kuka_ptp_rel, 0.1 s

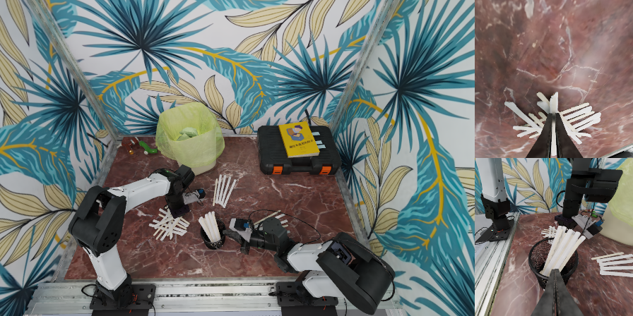R joints 41 76 7 55 -31 -10, 175 -36 106, 27 93 -23, 96 -28 2, 0. L joints -27 106 70 -54 0 34, 288 156 21, -3 2 -100, -88 -48 2, 7. Camera -95 -62 877, 62 -2 -79, -2 -100 1

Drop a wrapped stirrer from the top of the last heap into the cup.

L: PTP_REL {A1 0.04, A2 -0.12, A3 -0.16, A4 0.28, A5 0.02, A6 0.04}
L: GRIP(0.0)
